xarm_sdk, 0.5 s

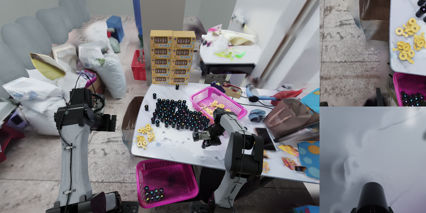R 327 -240 74, -3 21 -98, 99 12 0, 27. L 276 276 318, 50 1 -87, 0 -100 0, 92. Camera -96 19 846, 68 2 -74, 3 -100 0
right.set_servo_cartesian([327.2, -240.0, 73.9, -179.8, -12.2, 96.7])
right.set_gripper_position(251)
left.set_servo_cartesian([275.7, 276.2, 317.5, -179.7, -29.9, 0.0])
left.set_gripper_position(850)

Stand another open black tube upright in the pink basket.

right.set_servo_cartesian([286.1, -169.1, 87.5, -179.9, -12.3, 106.0])
right.set_gripper_position(152)
left.set_servo_cartesian([275.9, 276.2, 317.7, -179.7, -30.0, 0.0])
